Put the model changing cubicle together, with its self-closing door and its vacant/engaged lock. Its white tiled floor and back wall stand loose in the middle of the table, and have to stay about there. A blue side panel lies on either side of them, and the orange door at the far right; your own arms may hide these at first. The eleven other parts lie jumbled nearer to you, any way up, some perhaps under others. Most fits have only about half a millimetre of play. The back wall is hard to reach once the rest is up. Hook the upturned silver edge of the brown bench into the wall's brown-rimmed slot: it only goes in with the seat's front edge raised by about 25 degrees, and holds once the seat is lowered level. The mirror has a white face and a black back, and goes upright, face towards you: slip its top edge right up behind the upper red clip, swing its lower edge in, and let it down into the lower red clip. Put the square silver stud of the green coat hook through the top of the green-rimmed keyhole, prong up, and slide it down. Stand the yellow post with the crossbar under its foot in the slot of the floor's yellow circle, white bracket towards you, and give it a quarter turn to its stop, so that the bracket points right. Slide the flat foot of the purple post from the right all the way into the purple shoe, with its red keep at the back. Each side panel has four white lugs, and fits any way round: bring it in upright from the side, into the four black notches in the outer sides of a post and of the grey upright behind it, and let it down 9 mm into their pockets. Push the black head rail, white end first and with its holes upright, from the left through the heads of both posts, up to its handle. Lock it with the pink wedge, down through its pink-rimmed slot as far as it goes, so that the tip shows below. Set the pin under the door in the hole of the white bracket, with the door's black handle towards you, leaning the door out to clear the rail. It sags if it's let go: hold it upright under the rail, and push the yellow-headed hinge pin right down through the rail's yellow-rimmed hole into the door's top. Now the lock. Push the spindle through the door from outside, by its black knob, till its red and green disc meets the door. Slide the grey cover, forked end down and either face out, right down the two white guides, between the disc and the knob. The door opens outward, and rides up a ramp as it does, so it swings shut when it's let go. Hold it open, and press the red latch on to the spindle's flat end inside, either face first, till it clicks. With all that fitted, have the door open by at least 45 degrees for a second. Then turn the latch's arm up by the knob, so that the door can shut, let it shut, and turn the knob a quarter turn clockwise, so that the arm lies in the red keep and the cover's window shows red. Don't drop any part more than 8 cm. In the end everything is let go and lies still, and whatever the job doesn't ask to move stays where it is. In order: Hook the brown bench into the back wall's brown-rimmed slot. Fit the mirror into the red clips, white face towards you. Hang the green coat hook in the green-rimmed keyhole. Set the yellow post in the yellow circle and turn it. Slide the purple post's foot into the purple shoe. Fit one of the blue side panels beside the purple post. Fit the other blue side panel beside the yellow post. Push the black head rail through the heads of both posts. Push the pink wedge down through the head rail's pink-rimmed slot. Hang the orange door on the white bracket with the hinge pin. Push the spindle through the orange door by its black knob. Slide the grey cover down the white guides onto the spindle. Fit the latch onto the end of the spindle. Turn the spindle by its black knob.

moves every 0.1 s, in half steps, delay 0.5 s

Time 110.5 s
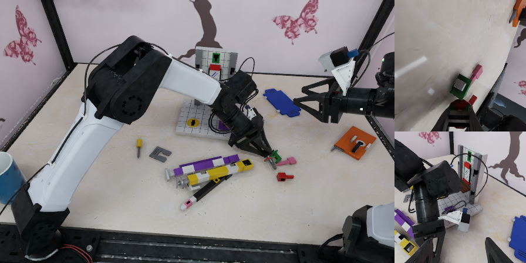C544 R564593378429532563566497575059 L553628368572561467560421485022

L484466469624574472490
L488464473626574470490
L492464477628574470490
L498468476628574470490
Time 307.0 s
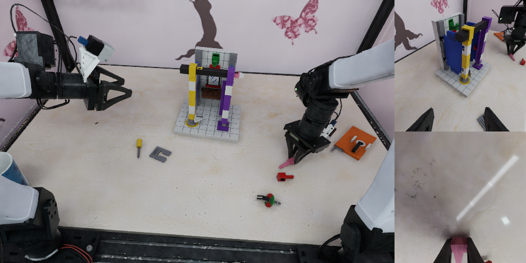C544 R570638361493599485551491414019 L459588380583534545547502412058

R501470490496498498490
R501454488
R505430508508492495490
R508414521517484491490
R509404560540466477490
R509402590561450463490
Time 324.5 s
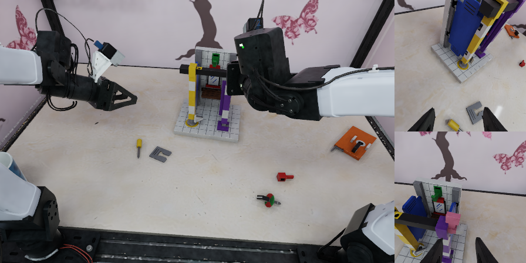C544 R534580387506532594599489497039 L461599384575555537559469426053

R517528440494412525505 L470550446418460560500
R523508432507418534506 L475532460441472547500
R526494426515424541500 L482518473461482535500
R528482428519436543500 L484506479476488524500
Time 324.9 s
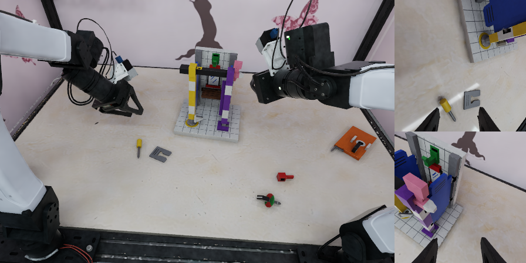C544 R545593388483553583593481532050 L462613385556582513580451466045

R527478432521446542500 L485500483483492515500
R518488444515462533500 L487498483487494511500
R513502455506476526500 L489496485489496509500
R497508462500482520500 L489496487491498509500
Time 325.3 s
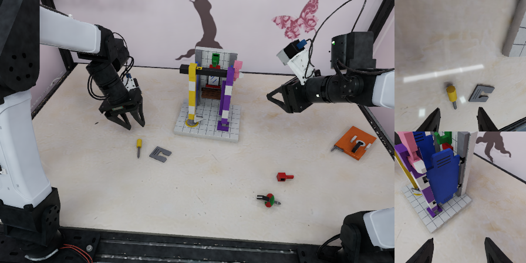C544 R555597385454553571580490559058 L462621383534593489594465494044

R490512469495486516500 L489496489491498509500
R488516473491490515500 L491498489492498507500
R490516475491492513500 L495500490494498504500
R492516475491494511500 L497500492
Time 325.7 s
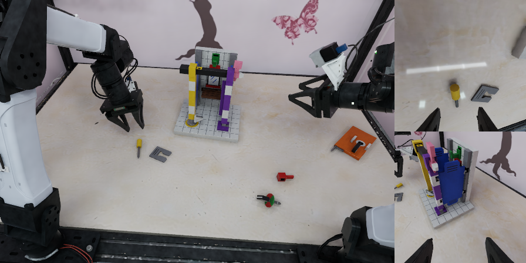C544 R564593381436537568571493570059 L461622382530594486595470499044

R492518477491494511500 L500500496
R492514479491494509500
R495508486494496506500
R495502492
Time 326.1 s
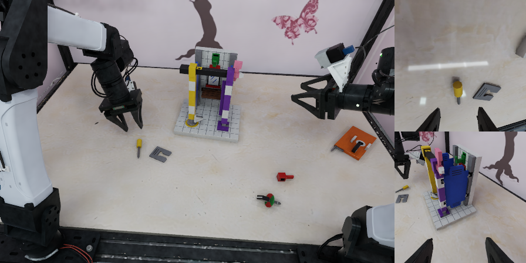C544 R564592380432533566568493573059 L460622381527595483596472501044

R498502496
hold
hold
hold
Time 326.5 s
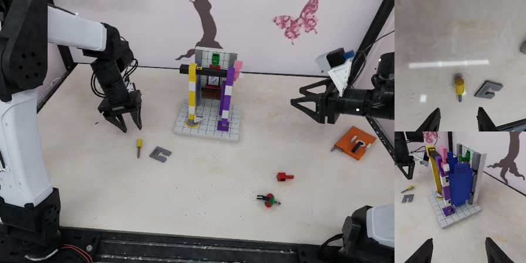C544 R563593378430533563566498575059 L460622380526595482596474502044

L502502504498500498489
L502506506496500496489
L505516512494500496487
L509524511494498496493
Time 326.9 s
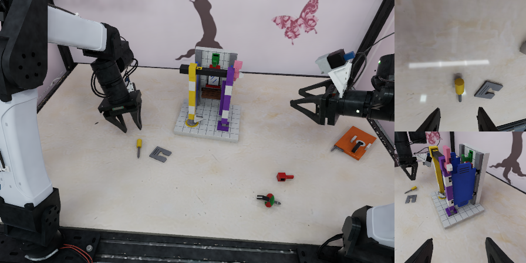C544 R562594377429532562566499575059 L460622380526595482596474501044

L514534505
L516538501
L516540497
L515542487
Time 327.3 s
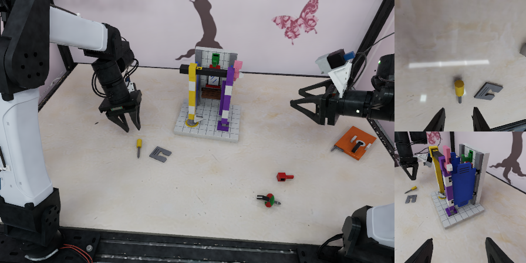C544 R562594377429532562566499575059 L460623381526595481596474502032

L511536483496500496500
L509526485
L505516492
L505512490
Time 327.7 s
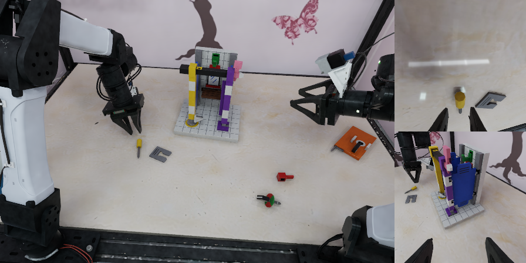C544 R562594377429532562566499575059 L461627383526594480596474503027

L503508492
L503508490
L503508490
L503508490
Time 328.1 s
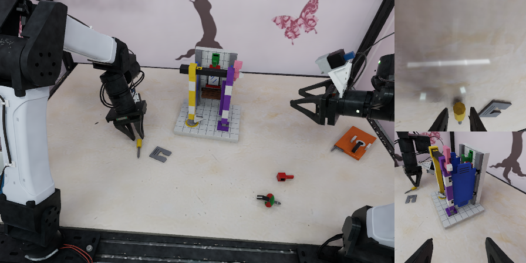C544 R562594377429532562566499575059 L462632381526594479596474502027

L503506490
L502504494
hold
hold
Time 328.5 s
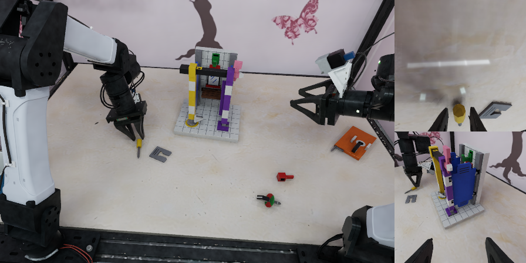C544 R562594377429532562566499575059 L462632381526594480596474502027

hold
hold
L500500500500500500473
L500500500500500500473
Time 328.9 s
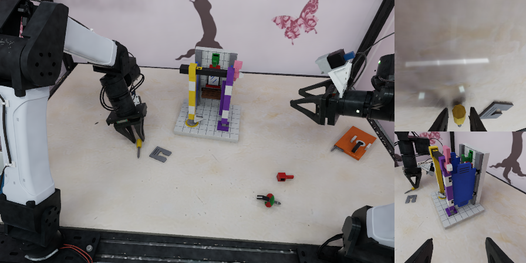C544 R562594377429532562566499575059 L462633380527594478596472503027

L500500500500500500486
L498500500500500502486
L498500500500500502486
hold
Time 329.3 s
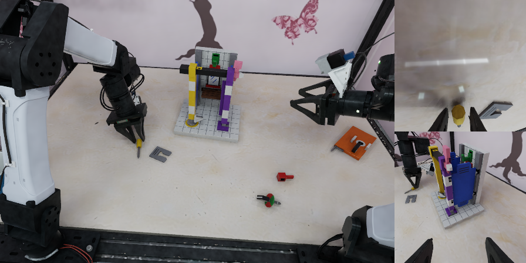C544 R562594377429532562566499575059 L463633380528594478596472503020

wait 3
R500484506509498507500 L498492496498500502490
R501466514517498515500 L497486490494500502490
R499458508524494524500 L497464490
R498452502528490530500 L497444492496502500490
R498468494520488527500 L513416517513508493490
R497480492514490521500 L529396538529514486490
R498488494507492513500 L563366561560530471490
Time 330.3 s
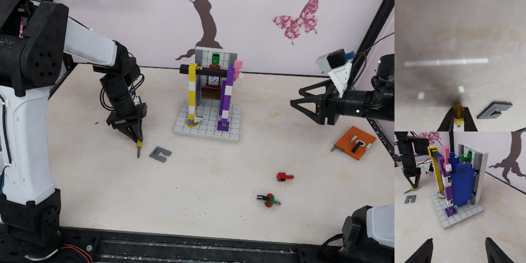C544 R562593377429531563566499575059 L463633380528594478596472503014

R498494496503494508500 L590344579583544459490
R500494500502494504500 L610320576599554452490
L620304573608560447490
L619288563614560447490
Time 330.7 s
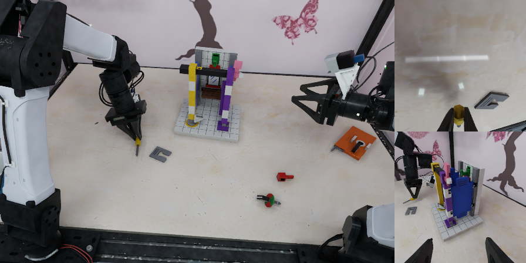C544 R562590378426517565566500575059 L463628380527593476596473503014

R502500504 L618278551616562449490
R502500504 L612278544619560451490
R502496504 L607284538619560455490
R502494502 L595302541613554457490
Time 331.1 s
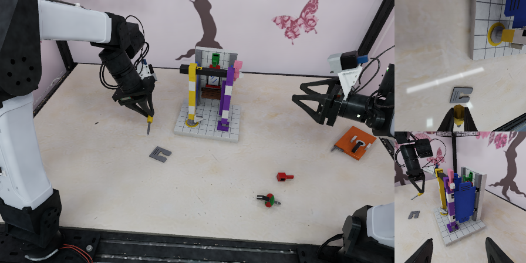C544 R561589377424512564564501577059 L474609386539592500589462476014

R502492504 L585318542609550461490
R500494504 L569350539596540467490
R500496502 L557376534584532471490
L540420523563522479490
